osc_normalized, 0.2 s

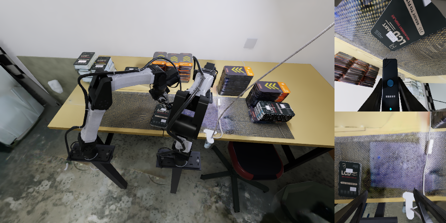R 287 -309 148, 36 -1 -93, -5 -100 -1, 91. L 338 -89 123, 47 14 -87, -59 79 -18, 31. Camera -277 -185 737, 63 5 -78, 7 -100 0

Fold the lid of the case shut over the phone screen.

[0.000, 0.000, 0.000, 0.000, 0.000, 0.000, -0.99, -0.002, -0.002, 0.000, 0.000, 0.000, 0.000, 0.48]
